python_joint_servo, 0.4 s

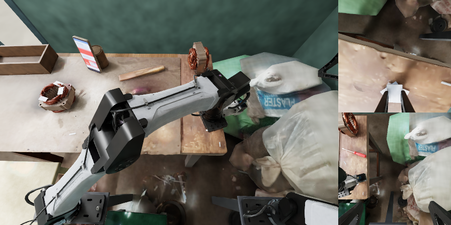R joints -12 77 98 -84 -5 -10, 276 -353 303, 47 0 -88, -1 -100 -1, 94. L joints -57 145 128 -64 4 15, 278 -137 17, 3 -17 -98, -96 -30 2, 19. Camera 53 6 543, 46 2 -89, 2 -100 -1
right.servo_j([-0.205, 1.336, 1.714, -1.467, -0.095, -0.183])
right.gripper.move(0.094)
left.servo_j([-0.990, 2.522, 2.229, -1.119, 0.066, 0.267])
left.gripper.move(0.019)

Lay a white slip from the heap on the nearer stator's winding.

right.gripper.move(0.095)
left.servo_j([-0.904, 2.286, 1.928, -1.064, 0.079, 0.316])
left.gripper.move(0.017)
